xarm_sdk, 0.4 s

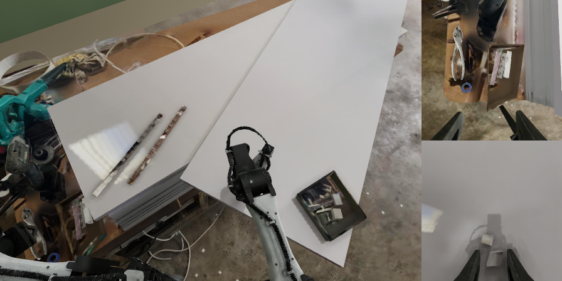R 427 48 231, 54 -9 -83, -18 -98 -1, 31. L -34 565 273, 33 38 -86, 86 -50 11, 59. Camera 97 52 970, 46 21 -86, 42 -91 0
right.set_servo_cartesian([427.5, 47.7, 231.4, -179.5, -33.4, -10.6])
right.set_gripper_position(278)
left.set_servo_cartesian([-33.6, 564.6, 273.0, 172.8, -29.3, 63.5])
left.set_gripper_position(533)

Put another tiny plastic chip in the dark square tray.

right.set_servo_cartesian([426.1, 47.3, 228.5, -180.4, -32.7, -10.1])
right.set_gripper_position(235)
left.set_servo_cartesian([-33.7, 564.7, 273.2, 172.8, -29.4, 63.5])
left.set_gripper_position(530)
